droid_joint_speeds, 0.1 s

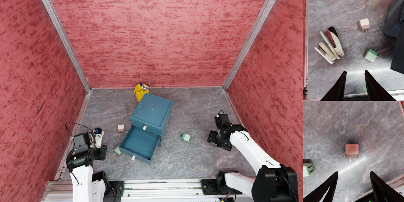R joints 2 66 41 -54 9 31, 208 -326 80, 20 -17 -97, -51 -86 4, 69. L joints 20 34 32 -58 13 22, 169 324 115, 53 -5 -85, -10 -99 -1, 39. Camera -141 57 880, 65 -1 -76, -2 -100 0

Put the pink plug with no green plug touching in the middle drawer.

[-0.06, 0.06, -0.09, 0.16, -0.01, -0.06, 0.22, 0.00, 0.00, 0.00, 0.00, 0.00, 0.00, 0.55]
